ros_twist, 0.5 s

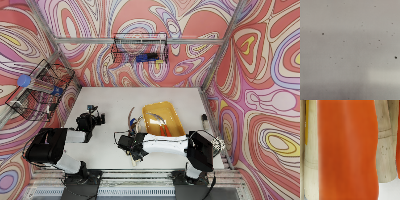R 117 -22 97, 20 1 -98, 45 -89 8, 29. L 383 307 85, 89 4 -45, 4 -100 0, 93. Camera -139 -72 883, 64 0 -77, 0 -100 0

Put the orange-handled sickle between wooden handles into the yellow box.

right_twist: {linear: {x: 0.000, y: 0.001, z: 0.000}, angular: {x: 0.00, y: 0.00, z: 0.00}}
right_gripper: {position: 0.000}
left_twist: {linear: {x: 0.000, y: 0.000, z: 0.000}, angular: {x: 0.00, y: 0.00, z: 0.00}}
left_gripper: {position: 0.093}
